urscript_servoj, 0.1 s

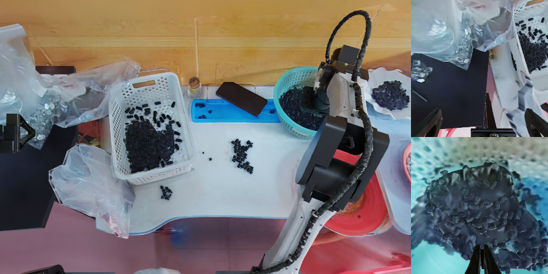R joints -23 132 111 -51 -3 -9, 484 -427 50, 31 -8 -95, -24 -97 0, 6. L joints 12 77 98 -84 5 12, 273 272 297, 45 0 -89, -2 -100 -1, 93. Camera 40 -101 728, 46 0 -89, -1 -100 0
servoj([-0.3971, 2.3063, 1.9427, -0.8908, -0.0497, -0.1501]) # right
rq_move(238) # right
servoj([0.2109, 1.3434, 1.7051, -1.4732, 0.0887, 0.2075]) # left
rq_move(0) # left

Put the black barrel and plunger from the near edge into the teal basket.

servoj([-0.3957, 2.3079, 1.9447, -0.8874, -0.0456, -0.1481]) # right
rq_move(255) # right
